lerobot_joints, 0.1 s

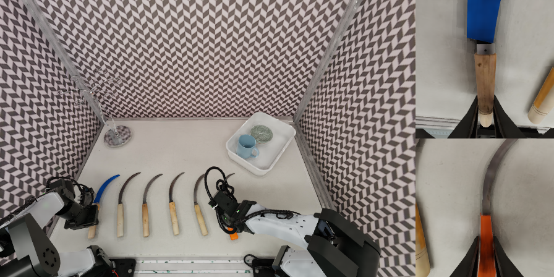R joints 51 80 33 -24 14 34, 192 -129 18, 36 8 -93, 26 -96 2, 22. L joints 34 78 36 -48 1 21, 156 410 21, -1 -1 -100, 22 -98 1, 23. Camera -42 -57 798, 63 1 -78, 0 -100 -1
{"right_j1.pos": 51.4, "right_j2.pos": 80.0, "right_j3.pos": 32.8, "right_j4.pos": -24.4, "right_j5.pos": 13.9, "right_j6.pos": 33.7, "right_grip.pos": 23, "left_j1.pos": 34.4, "left_j2.pos": 78.4, "left_j3.pos": 36.1, "left_j4.pos": -48.0, "left_j5.pos": 0.6, "left_j6.pos": 21.4, "left_grip.pos": 24}

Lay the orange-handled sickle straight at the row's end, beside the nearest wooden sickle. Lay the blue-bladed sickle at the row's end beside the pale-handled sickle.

{"right_j1.pos": 51.5, "right_j2.pos": 80.6, "right_j3.pos": 32.0, "right_j4.pos": -20.4, "right_j5.pos": 13.8, "right_j6.pos": 32.8, "right_grip.pos": 0, "left_j1.pos": 34.7, "left_j2.pos": 79.7, "left_j3.pos": 36.3, "left_j4.pos": -45.4, "left_j5.pos": 1.2, "left_j6.pos": 21.7, "left_grip.pos": 0}
